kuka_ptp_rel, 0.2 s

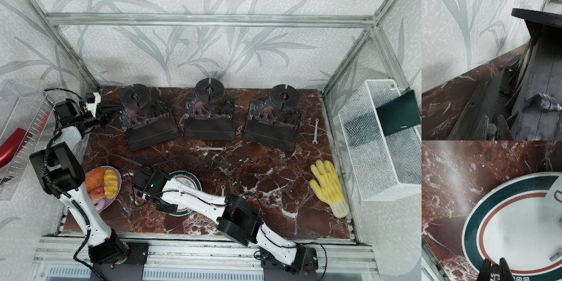R joints 67 137 122 -75 0 -14, 179 123 56, -1 -1 -100, 99 -17 -1, 10. L joints 26 139 100 2 75 28, 550 389 123, 58 -80 -14, -78 -60 16, 10. Camera 28 -32 927, 43 2 -90, 3 -100 -1

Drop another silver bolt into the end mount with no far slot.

R: GRIP(0.0)
L: PTP_REL {A1 0.00, A2 -0.07, A3 -0.03, A4 0.04, A5 0.00, A6 0.00}
L: GRIP(0.0)
